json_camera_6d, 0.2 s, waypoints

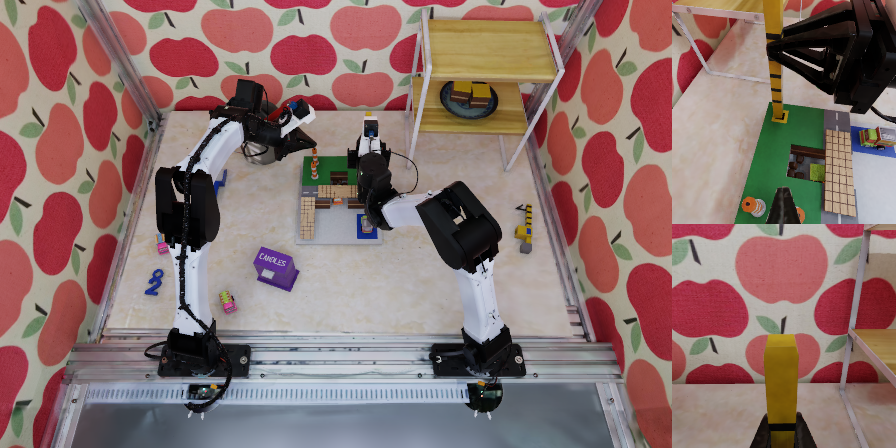R 78 -228 1018, 1 -88 48, 100 0 -1, 14. L -62 -200 1019, 86 12 50, 16 86 -48, 0. Camera 968, -1 -48 -87
{"right": {"position": [0.078, -0.228, 1.018], "rotation": [-0.008, -0.479, -0.878, 1.000, 0.001, -0.009], "gripper": 0.014}, "left": {"position": [-0.062, -0.200, 1.019], "rotation": [0.483, -0.497, -0.721, 0.163, 0.860, -0.483], "gripper": 0.000}}

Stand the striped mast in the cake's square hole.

{"right": {"position": [0.079, -0.224, 1.023], "rotation": [-0.013, -0.490, -0.872, 1.000, -0.002, -0.014], "gripper": 0.000}, "left": {"position": [-0.062, -0.200, 1.019], "rotation": [0.481, -0.497, -0.722, 0.162, 0.860, -0.484], "gripper": 0.000}}
